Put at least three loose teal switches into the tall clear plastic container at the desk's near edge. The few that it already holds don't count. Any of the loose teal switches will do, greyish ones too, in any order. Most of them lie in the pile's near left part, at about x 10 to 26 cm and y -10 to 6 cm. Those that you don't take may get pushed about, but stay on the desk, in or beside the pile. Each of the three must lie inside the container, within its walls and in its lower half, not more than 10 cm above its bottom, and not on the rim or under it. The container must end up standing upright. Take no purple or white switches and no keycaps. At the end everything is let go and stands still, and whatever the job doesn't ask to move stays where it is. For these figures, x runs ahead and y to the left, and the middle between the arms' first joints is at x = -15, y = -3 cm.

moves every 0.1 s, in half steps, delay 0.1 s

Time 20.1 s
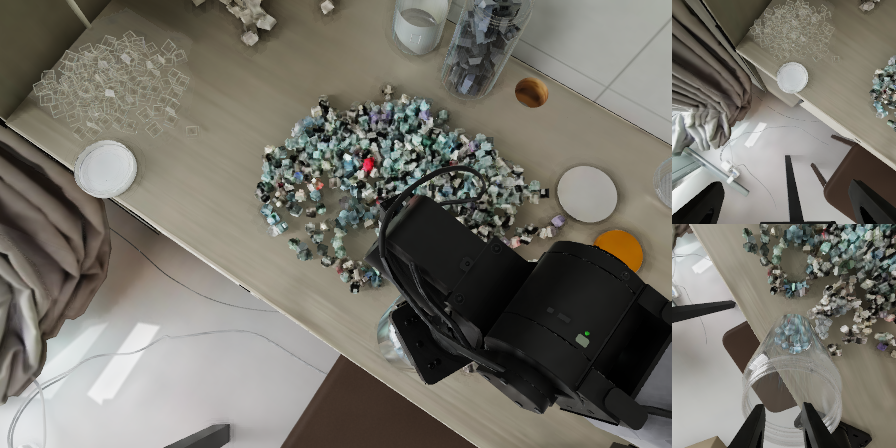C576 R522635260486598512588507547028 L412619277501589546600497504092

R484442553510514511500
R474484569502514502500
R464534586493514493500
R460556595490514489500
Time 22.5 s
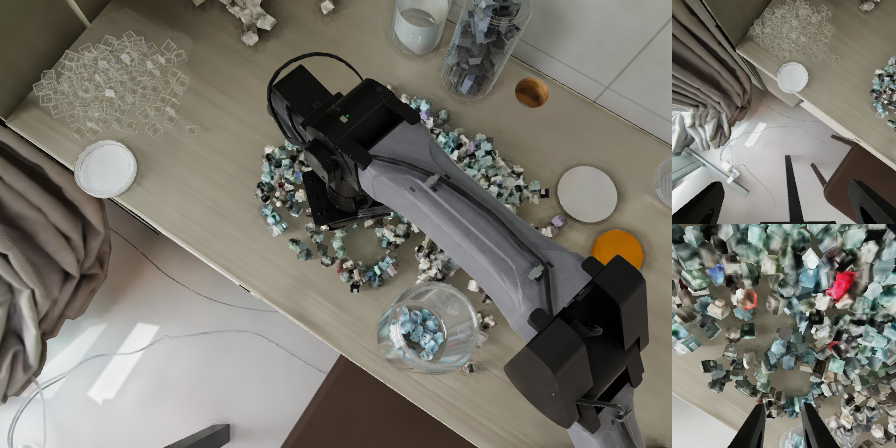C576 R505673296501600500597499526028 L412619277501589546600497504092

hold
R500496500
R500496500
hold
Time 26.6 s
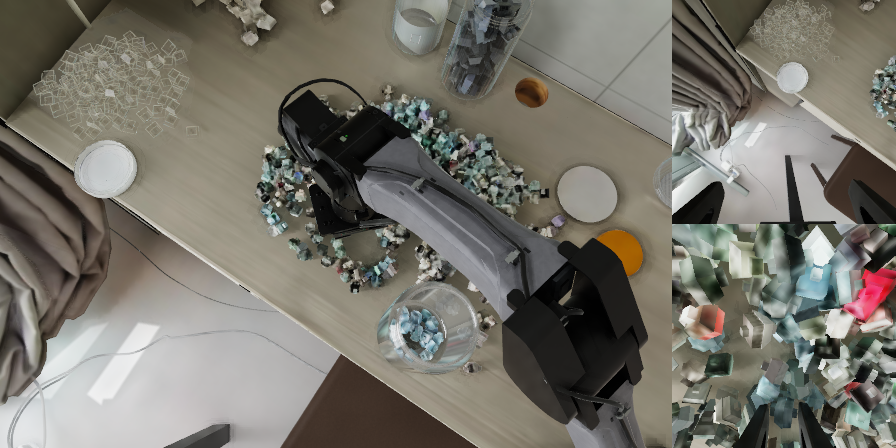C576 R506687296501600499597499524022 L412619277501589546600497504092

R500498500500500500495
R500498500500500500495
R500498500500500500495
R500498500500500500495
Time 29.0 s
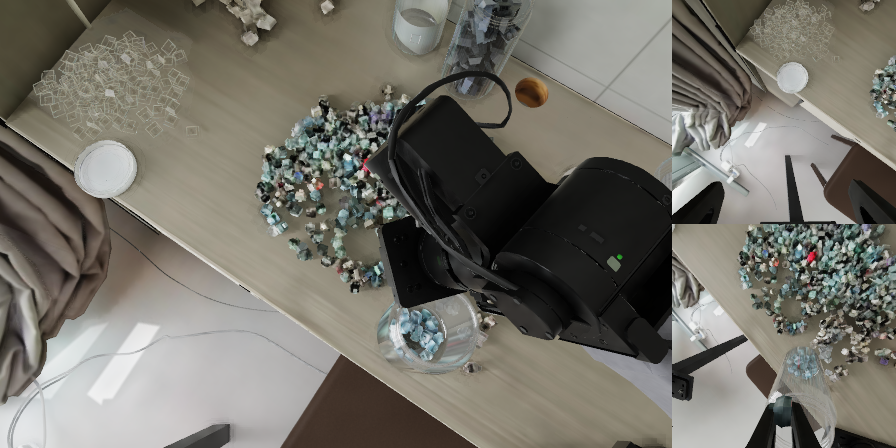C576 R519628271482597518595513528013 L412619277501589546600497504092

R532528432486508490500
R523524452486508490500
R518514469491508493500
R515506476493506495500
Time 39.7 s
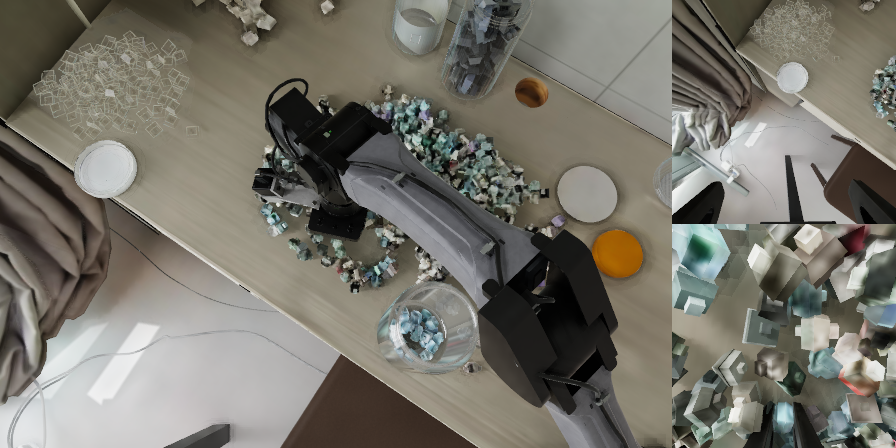C576 R502690299501600499522500597014 L412619277501589546600497504092

R500494500500500500495
R500494500500500500508
R500464500503504504500
R498434502505506505500
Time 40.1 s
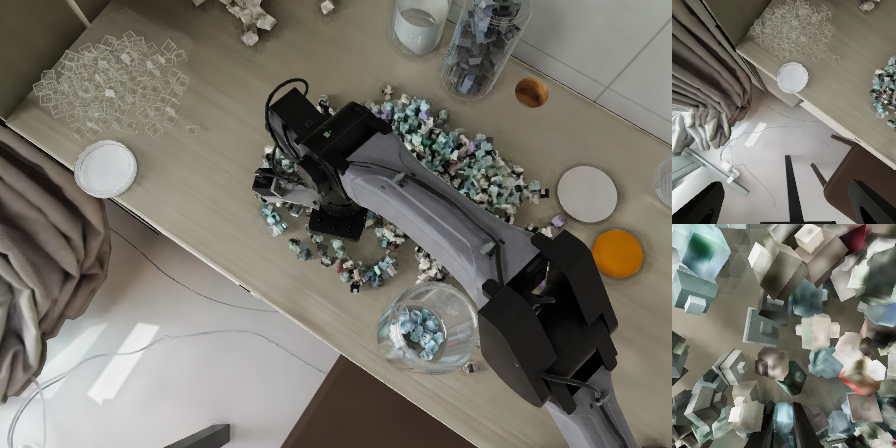C576 R502690299501600499522500597014 L412619277501589546600497504092

R498394500507512507500
R498358500508516511500
R503330491510520515500
R509312482513522516500
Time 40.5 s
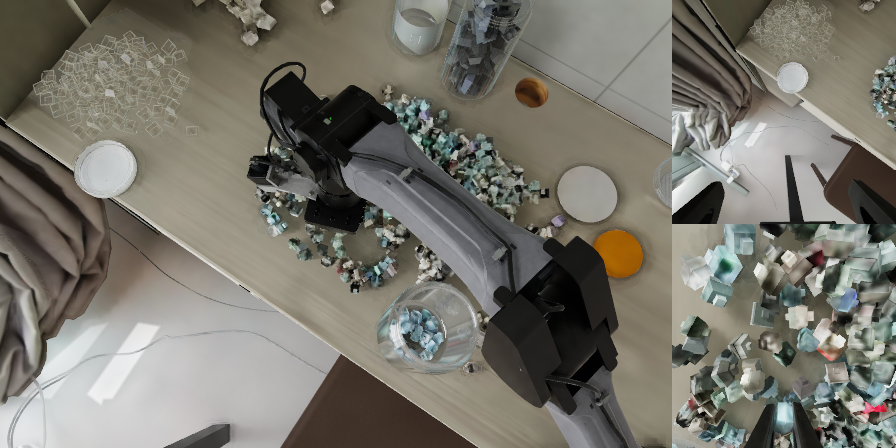C576 R501680300500600501525499597014 L412619277501589546600497504092

R516308471515524522500
R519312465518524526500
R525322452519524530500
R524326448521522531500
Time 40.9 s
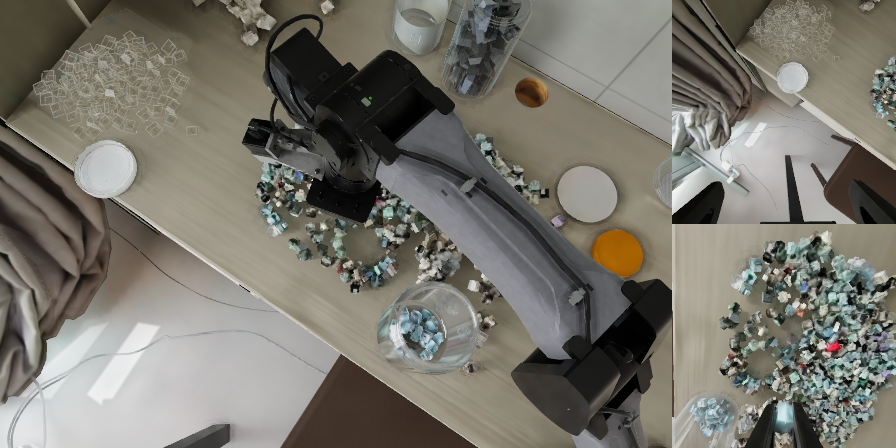C576 R503654298492599510534494594014 L412619277501589546600497504092

R528344431517522530500
R536366418510520527500
R545410396501520520500
R549440383496518515500
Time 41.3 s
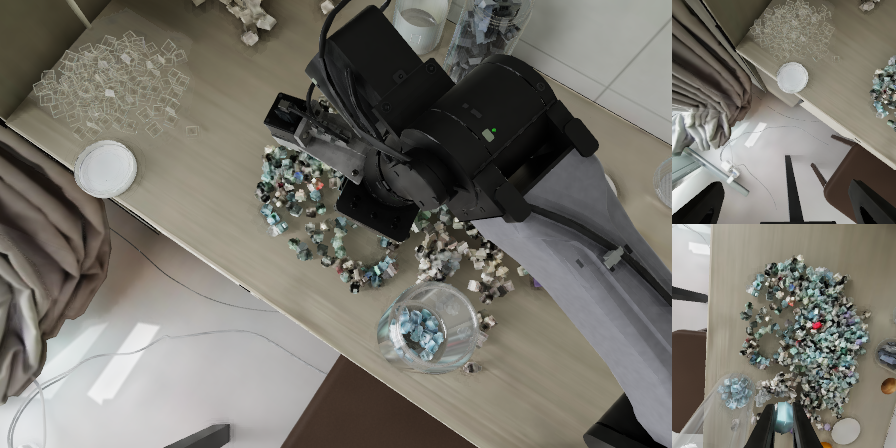C576 R509631290481596521545489589014 L412619277501589546600497504092

R555478370489520508500
R555500370486520504500
R549518385486520500500
R544524404485520496500
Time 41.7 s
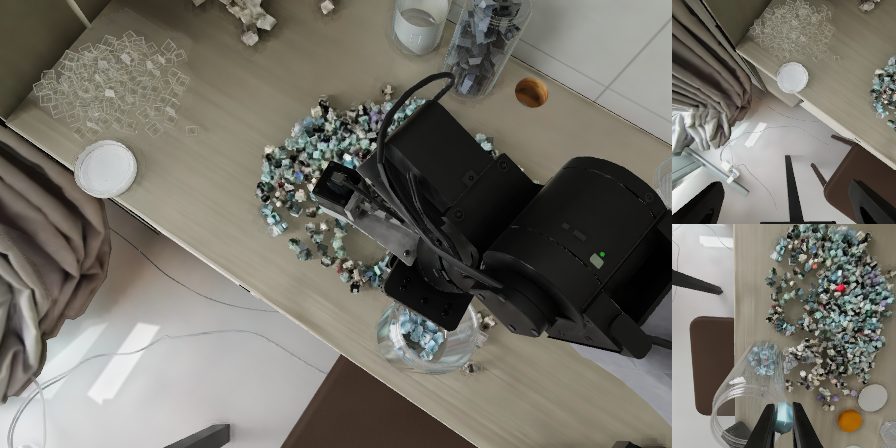C576 R519629270483597516551495586014 L412619277501589546600497504092

R530520433487518496500
R523516450489516496500
R515510465493512497500
R514504472496510499500
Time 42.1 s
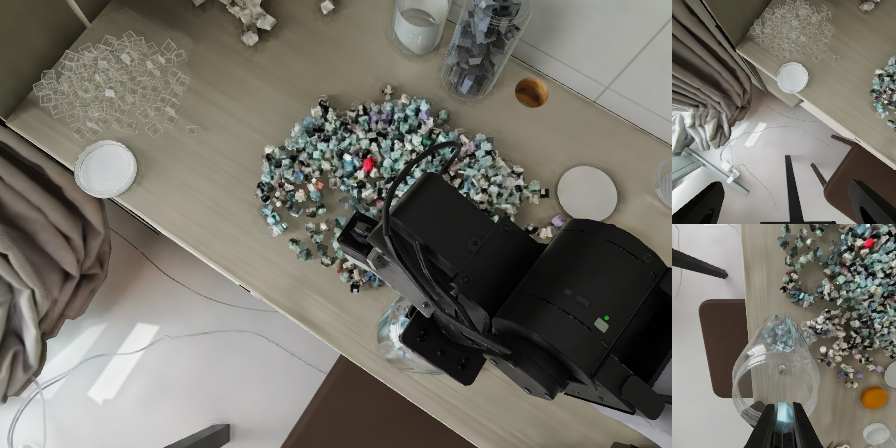C576 R523633261490599509556498583014 L412619277501589546600497504092

R511496478500506502500
R509494482501506504500
R508494485
R506492487
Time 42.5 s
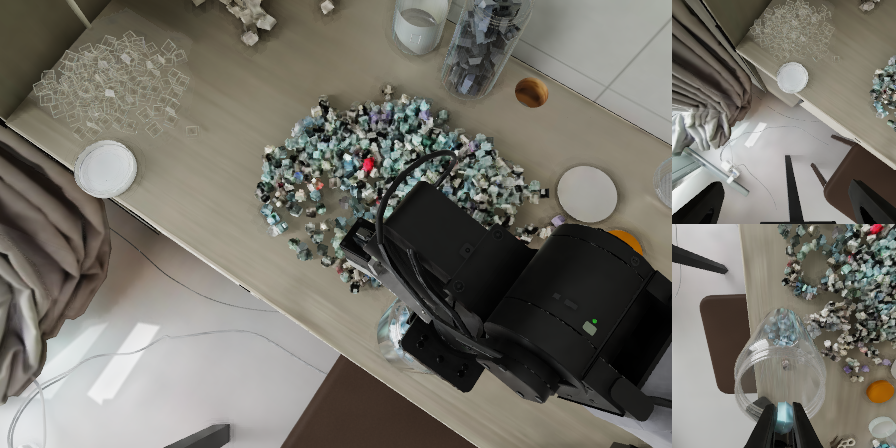C576 R524634259492599507558499582014 L412619277501589546600497504092

R506492487
R506492487
R504492489
R499496494
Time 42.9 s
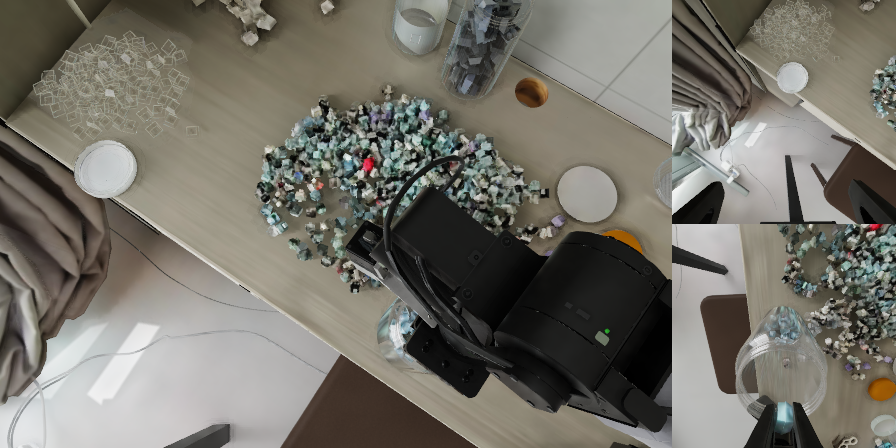C576 R525634258491599508559499581014 L412619277501589546600497504092

hold
R496502501
R496502503
R494500503
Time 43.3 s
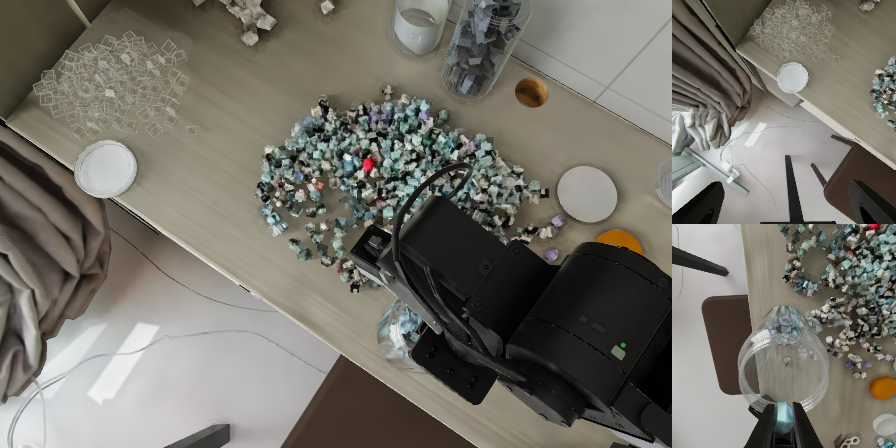C576 R525633257491599508559499581014 L412619277501589546600497504092

R494500503
R496500503
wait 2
R496522501495498493500
R496542501490498487500
R496544501490498485500
R494550503488498486500
R495546505490498487500
R496544503492500487500
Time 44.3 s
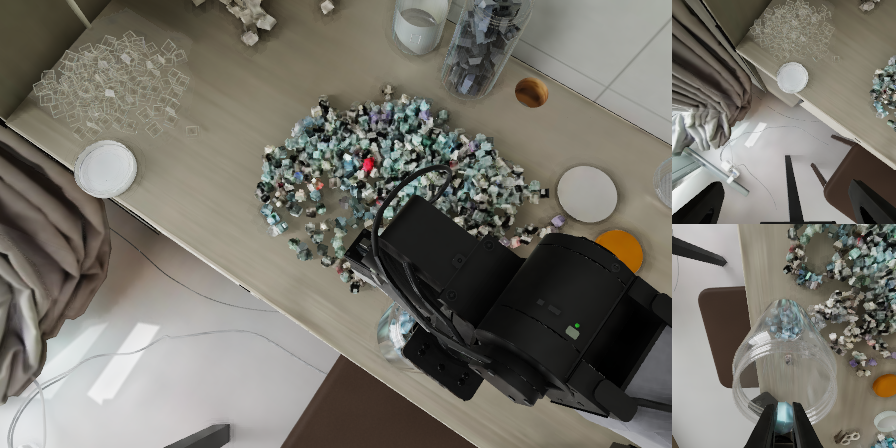C576 R525638257495600504559499581014 L412619277501589546600497504092

R496542503492500489500
R497534505493500491500
R497530505495500493500
R497530505497500494500
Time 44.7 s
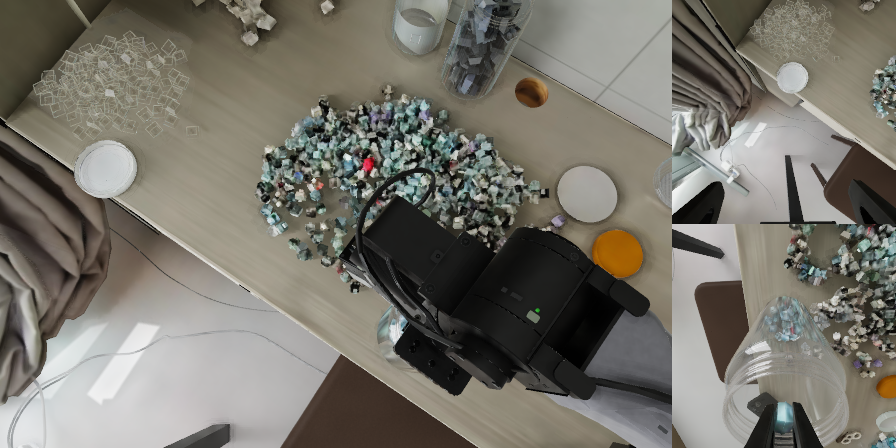C576 R525642257499600502559500581014 L412619277501589546600497504092

R498532502
R498532502
R497524505
R497518505500500498514
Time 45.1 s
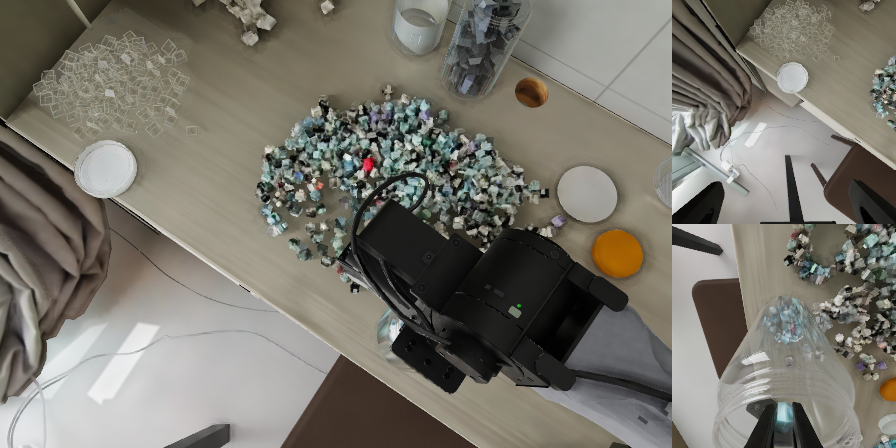C576 R525646257500600500559500581014 L412619277501589546600497504092

R497512505500500498514
R498510502497500496509
R500508502
R500508502
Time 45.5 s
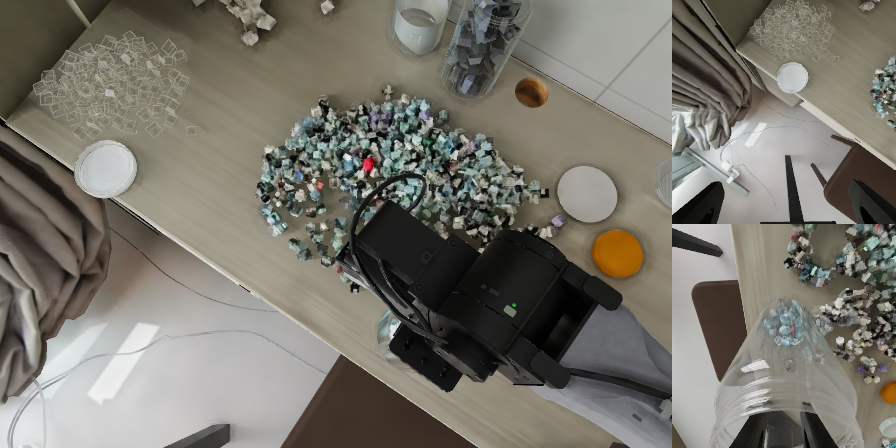C576 R525647257499600501559500581027 L412619277501589546600497504092

R500508502
R500508502
R502506502
R502504500
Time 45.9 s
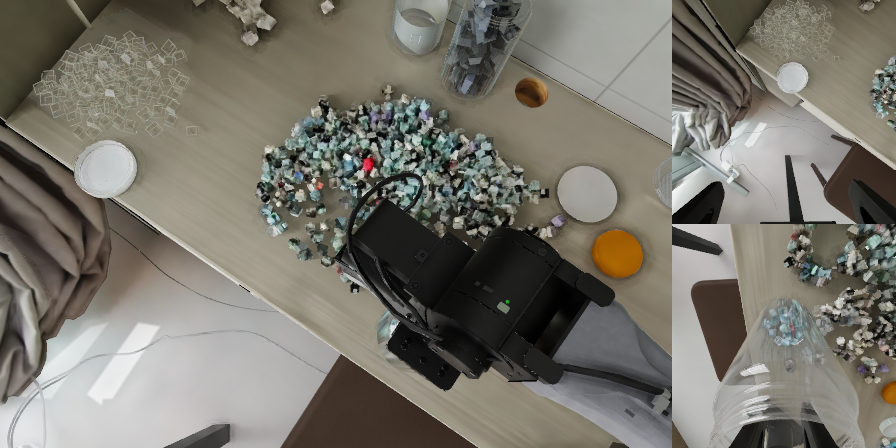C576 R524647257501600500559500581027 L412619277501589546600497504092

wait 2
R502466502511500506500
R502432502520500513500
R511392504534500521500
R521356505545500530500
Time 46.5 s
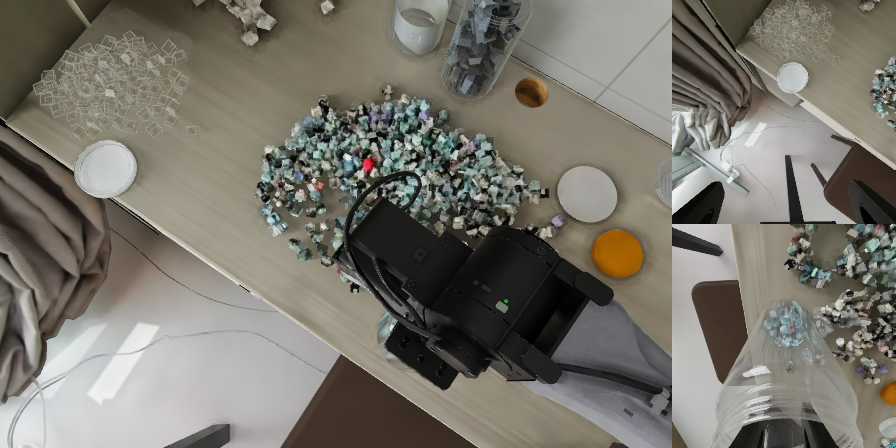C576 R524645258499600502559499581027 L412619277501589546600497504092

R552360508547502527500
R573382513541502520500
R607422524536502509500
R627444539533502501500
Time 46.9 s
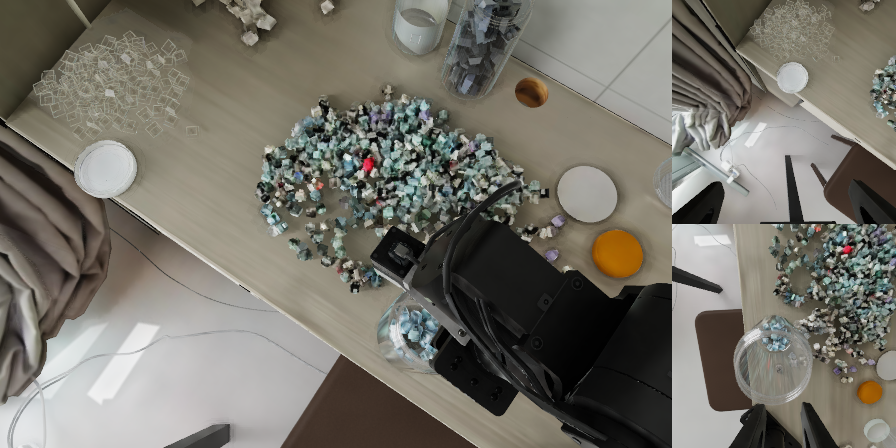C576 R529627259484596521560492580027 L412619277501589546600497504092

R627464537530498499500
R613480527526492498500
R580492518520486497500
R549490517518484501500
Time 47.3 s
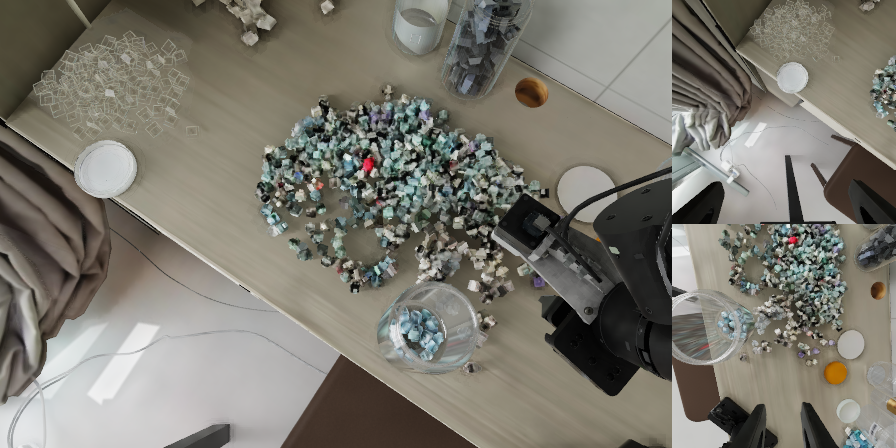C576 R550622265487594533565484574027 L412619277501589546600497504092

R520488515515484504500
R508486513513486506500
R499486508513488506500
R495486507513492506500
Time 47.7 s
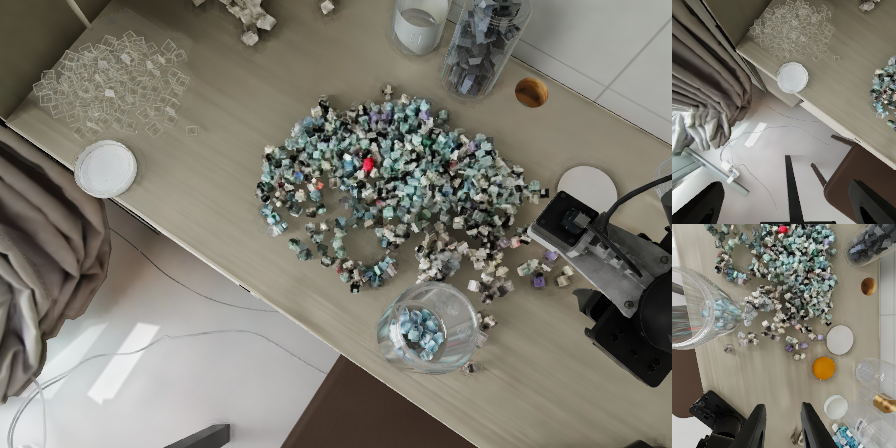C576 R556623266487593533562482576027 L412619277501589546600497504092

R495486505511494506500
R495486505511496506500
R495484505511496506500
R497484505511496506500
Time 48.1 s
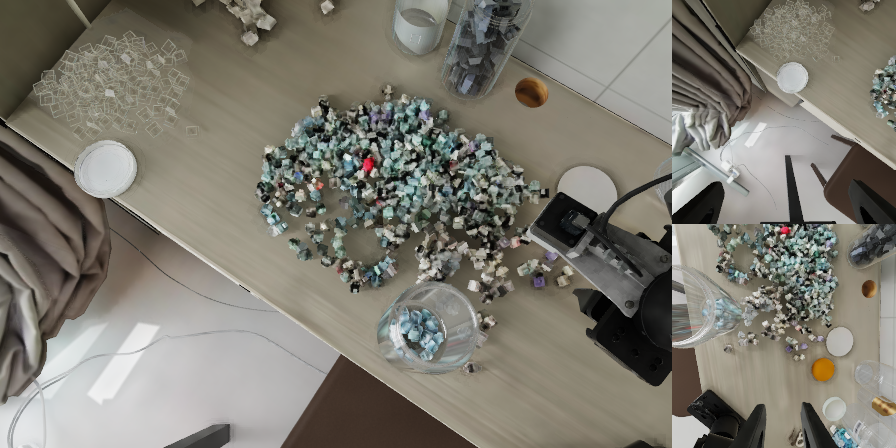C576 R556623266486593533561482577027 L412619277501589546600497504092

R497486505511498506500
R498490502509498505500
R498496502
hold
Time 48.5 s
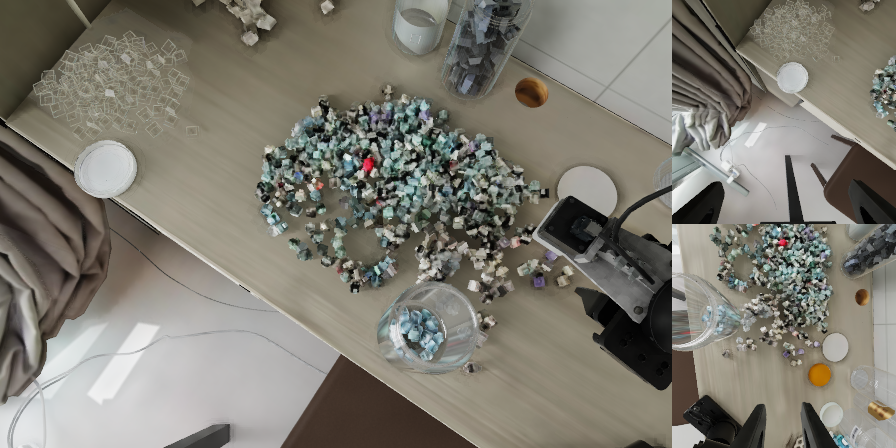C576 R555621266483591538560479577027 L412619277501589546600497504092

R499502504
hold
hold
hold
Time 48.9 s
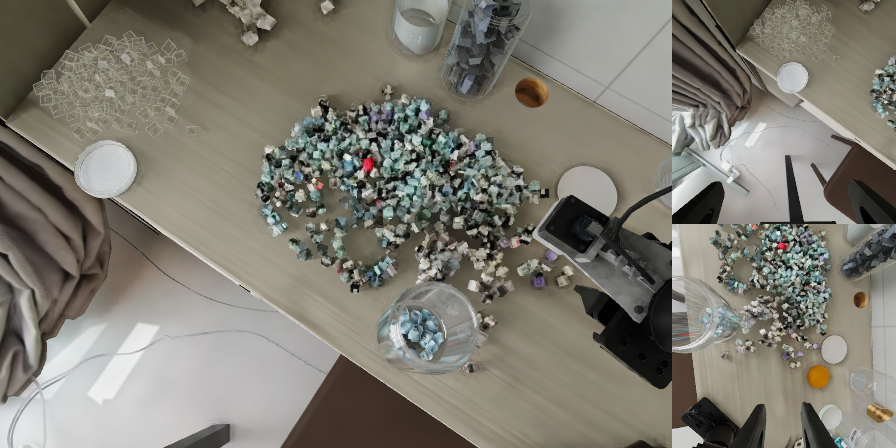C576 R555620267482591538560479577027 L412619277501589546600497504092

hold
hold
hold
hold
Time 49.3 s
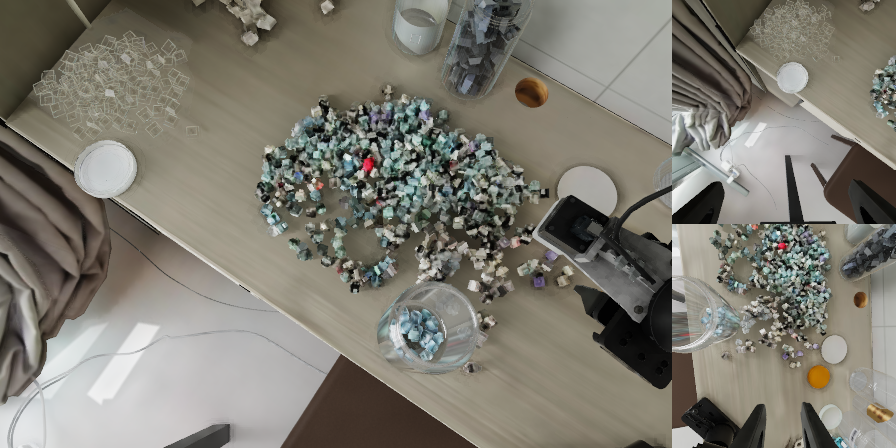C576 R555621267482591538560479577027 L412619277501589546600497504092

hold
hold
hold
hold
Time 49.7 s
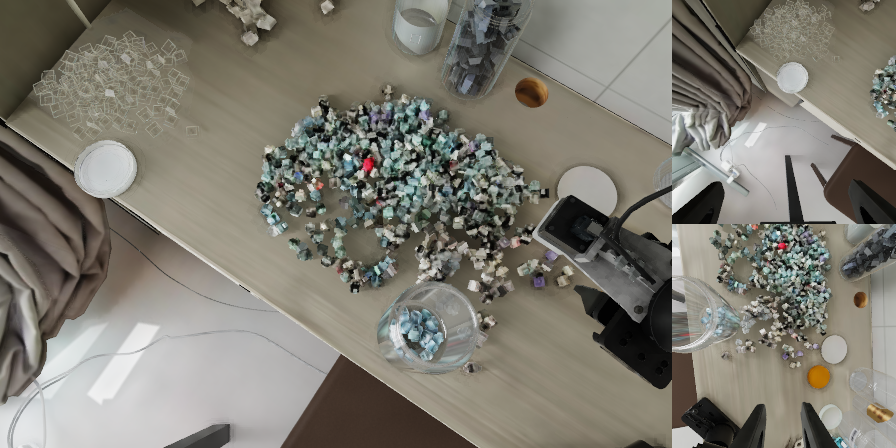C576 R555621267482591538560479577027 L412619277501589546600497504092

hold
hold
hold
hold
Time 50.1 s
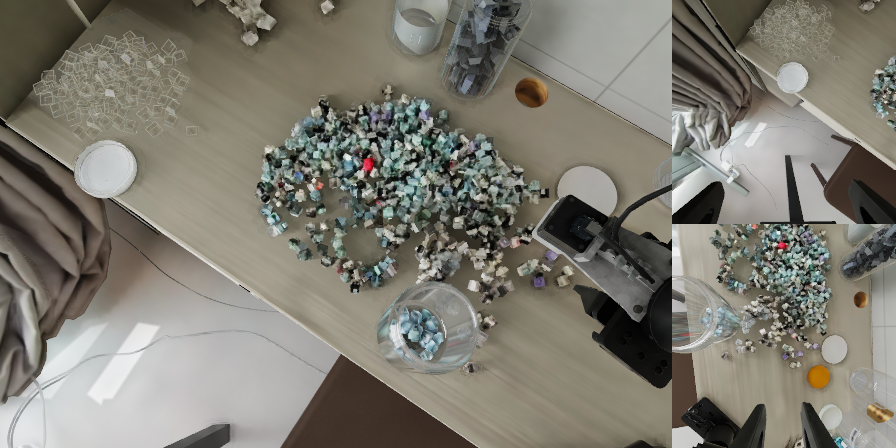C576 R555621267482591538560479577027 L412619277501589546600497504092

done
